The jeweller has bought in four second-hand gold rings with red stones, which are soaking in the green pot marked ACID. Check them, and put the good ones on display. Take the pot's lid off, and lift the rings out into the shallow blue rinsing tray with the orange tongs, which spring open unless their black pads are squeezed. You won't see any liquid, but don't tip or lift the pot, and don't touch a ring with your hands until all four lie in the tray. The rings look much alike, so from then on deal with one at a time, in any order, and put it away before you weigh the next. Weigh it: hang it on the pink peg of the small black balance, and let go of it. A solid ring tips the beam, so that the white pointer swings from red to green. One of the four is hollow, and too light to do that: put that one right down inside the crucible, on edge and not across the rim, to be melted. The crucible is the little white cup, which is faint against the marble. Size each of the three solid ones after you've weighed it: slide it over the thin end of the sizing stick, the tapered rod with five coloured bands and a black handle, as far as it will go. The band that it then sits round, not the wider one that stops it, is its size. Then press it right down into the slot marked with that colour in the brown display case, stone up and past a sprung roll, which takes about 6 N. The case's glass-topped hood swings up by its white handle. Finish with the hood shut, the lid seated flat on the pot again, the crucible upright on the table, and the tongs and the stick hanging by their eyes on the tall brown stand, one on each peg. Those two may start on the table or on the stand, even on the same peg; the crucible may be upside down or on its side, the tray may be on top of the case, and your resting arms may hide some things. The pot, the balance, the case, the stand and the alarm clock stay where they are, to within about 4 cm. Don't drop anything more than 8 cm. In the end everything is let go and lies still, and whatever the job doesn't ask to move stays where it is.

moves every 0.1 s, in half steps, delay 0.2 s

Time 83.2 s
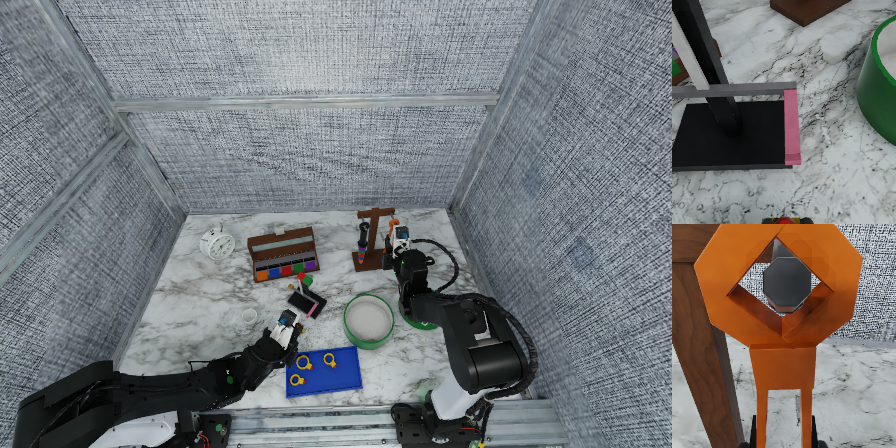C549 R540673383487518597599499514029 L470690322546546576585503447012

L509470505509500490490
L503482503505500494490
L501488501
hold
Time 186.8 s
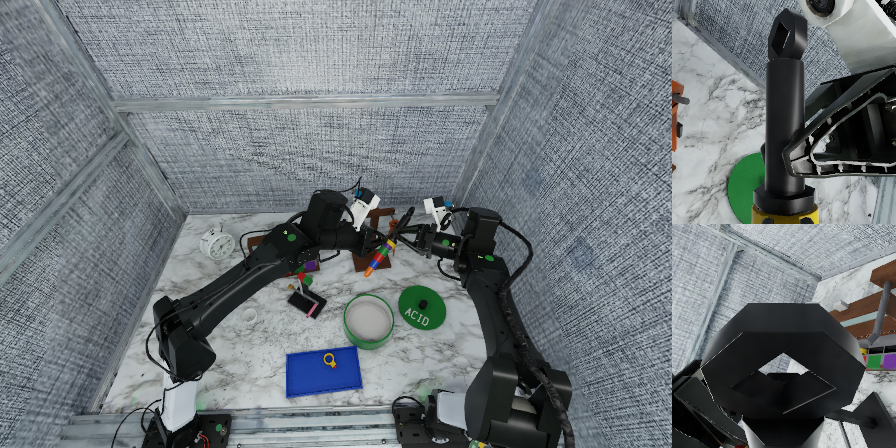C549 R531634357411513544531588535020 L525632352585542530549454426013

R513500509503508497490 L465522461501498496490
R516502512501510496490 L462530455
R513502512501510496490 L461532454
R512502511501508496490 L462532452
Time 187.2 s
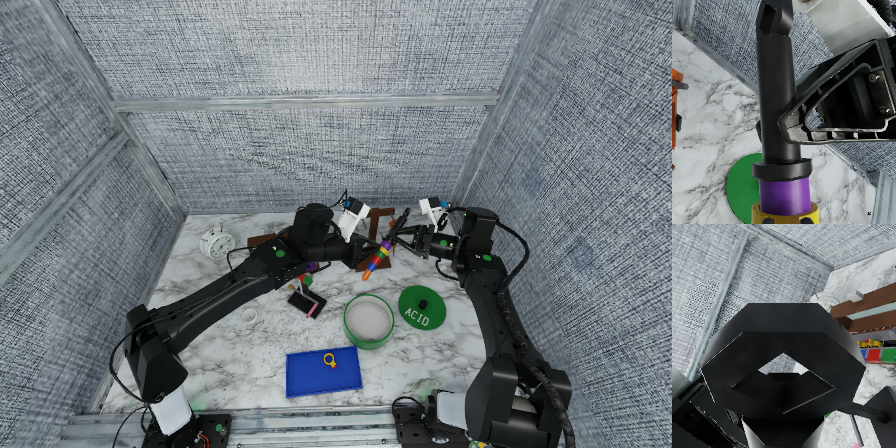C549 R530633356409511540528589537020 L520634347587537532547455424012

R512502511501508496490 L461532454
R509500508501506499490 L462532452499496499490
R506500505 L462532452
R503498503 L455548451492494506490
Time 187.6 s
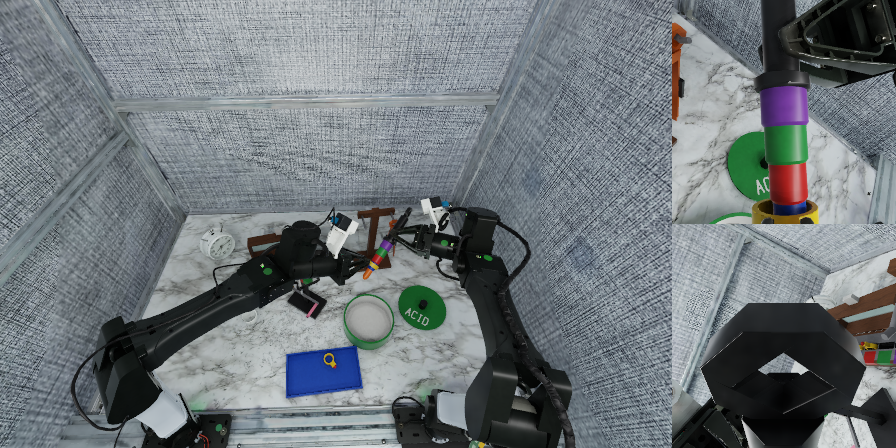C549 R531633356410512542529589536020 L514639340587538532547455424012

L446564449486492512490
L429588477470474527490
L418608504456460543490
L408614552448440555490
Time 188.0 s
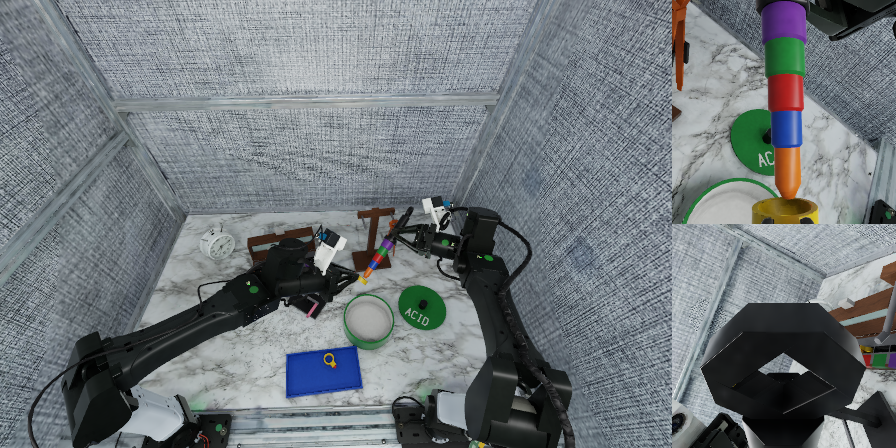C549 R531633357411512544530588536020 L507645333585540533550455426012

L397616585445426564490
L392610618457420566490
L383616624464420570490
L377620618470426572490
